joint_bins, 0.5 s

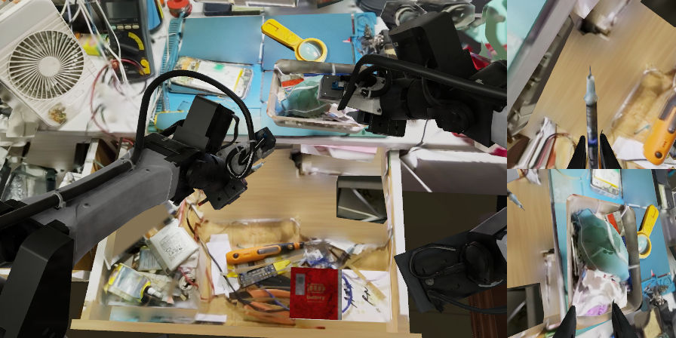R joints 14 66 38 -24 -10 -51, 291 -206 105, 55 32 -77, 81 -44 40, 31. L joints -44 110 63 -27 8 32, 272 22 -2, 13 -30 -94, -97 -25 -6, 12. Camera -3 5 700, 37 -3 -93, -30 -95 -9

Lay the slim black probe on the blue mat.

128 128 128 128 128 128 84 168 188 241 38 150 207 0
